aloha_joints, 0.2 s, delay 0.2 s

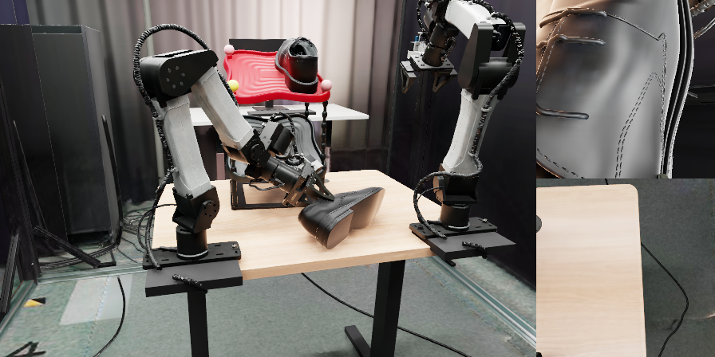R joints -13 76 99 -83 -5 -10, 277 -360 325, 51 -3 -86, -3 -100 1, 94. L joints -58 77 22 14 44 -39, 59 -6 90, -30 -83 -47, -48 -30 82, 23. Camera -755 315 424, 93 -21 -31, -22 -98 0
[-1.018, 1.341, 0.392, 0.240, 0.760, -0.679, 0.25, -0.227, 1.329, 1.732, -1.443, -0.089, -0.178, 1.00]

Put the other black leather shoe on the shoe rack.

[-1.035, 1.270, 0.465, 0.049, 0.632, -0.680, 0.00, -0.227, 1.329, 1.732, -1.443, -0.089, -0.178, 1.00]
